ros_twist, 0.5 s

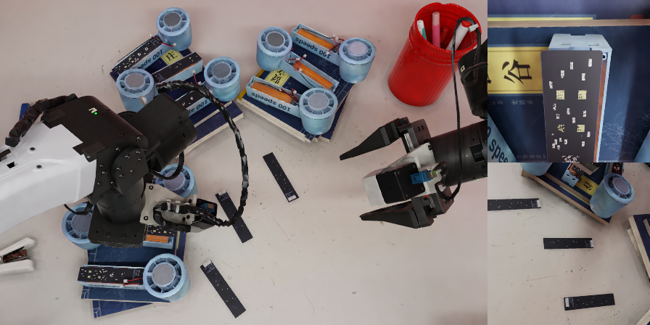R 220 -154 195, 0 76 -64, 87 32 38, 73. L 210 150 87, 2 13 -99, -100 8 -1, 19. Camera -2 -3 711, 44 -2 -90, -2 -100 1

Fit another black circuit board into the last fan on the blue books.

right_twist: {linear: {x: -0.001, y: 0.000, z: -0.001}, angular: {x: 0.00, y: 0.00, z: 0.00}}
right_gripper: {position: 0.074}
left_twist: {linear: {x: -0.001, y: -0.001, z: 0.002}, angular: {x: -0.01, y: -0.01, z: 0.00}}
left_gripper: {position: 0.031}
